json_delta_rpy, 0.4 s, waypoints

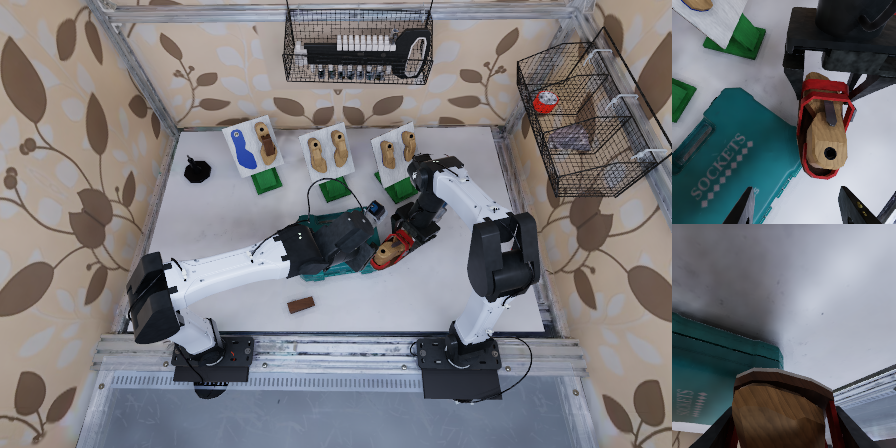R 268 -181 111, -24 28 -93, -78 -63 1, 61. L 222 -72 205, 47 -47 -75, -70 -71 0, 54. Camera -122 -27 947, 47 3 -88, 1 -100 -2

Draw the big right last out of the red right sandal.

{"right": {"position": {"x": 0.2, "y": 0.1, "z": -0.1}, "rotation": {"roll": 0.0, "pitch": -0.1, "yaw": 0.0}, "grip": 0.22}, "left": {"position": {"x": -25.9, "y": -17.8, "z": -14.4}, "rotation": {"roll": 1.1, "pitch": 2.6, "yaw": -7.2}, "grip": 0.56}}
